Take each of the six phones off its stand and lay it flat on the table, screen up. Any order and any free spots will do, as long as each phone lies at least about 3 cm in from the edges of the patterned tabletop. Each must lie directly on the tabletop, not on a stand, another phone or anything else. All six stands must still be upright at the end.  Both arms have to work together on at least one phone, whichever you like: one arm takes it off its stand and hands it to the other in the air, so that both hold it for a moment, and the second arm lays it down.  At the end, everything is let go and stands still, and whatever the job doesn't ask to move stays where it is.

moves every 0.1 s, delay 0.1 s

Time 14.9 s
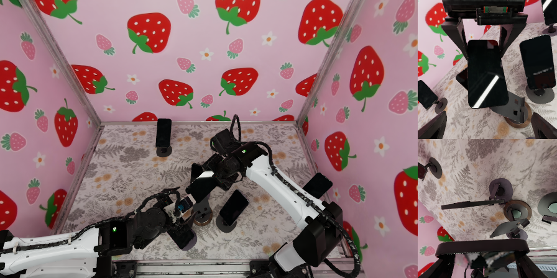C551 R497672345460589523566545440072 L480669324558540571557543430096

R495501497495503506490 L503485501503499496500
R496502497497501504490 L502488501502500497500
R498503497497501503490 L501493501
R498503498498501503490 L500497501
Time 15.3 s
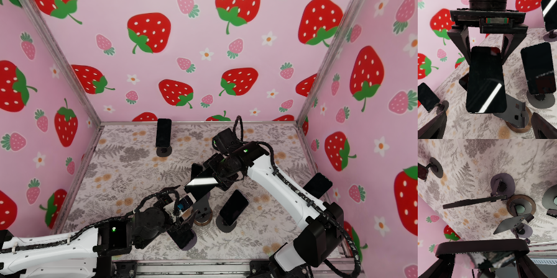C551 R496671345457588521561546436072 L481666324558537572559543431096

R499503498498501502490 L500498501
R499502498
hold
hold
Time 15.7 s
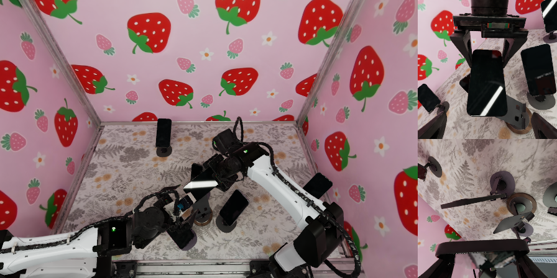C551 R496672344456587520560546434072 L481665324559536572559543431096

hold
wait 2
L503506505500499502500
L506513512500497504500
L510521522499495508500
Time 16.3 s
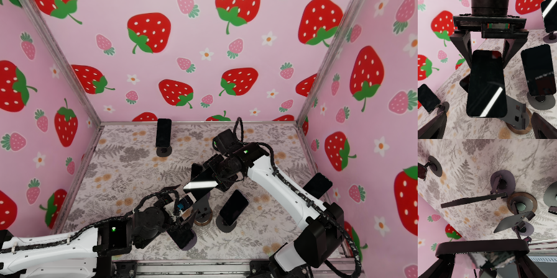C551 R496671344455587520560546434072 L481665324558536573559543431096

L512527529498493510500
L511524528498494509500
L510520524498495507500
L507513517499497505500
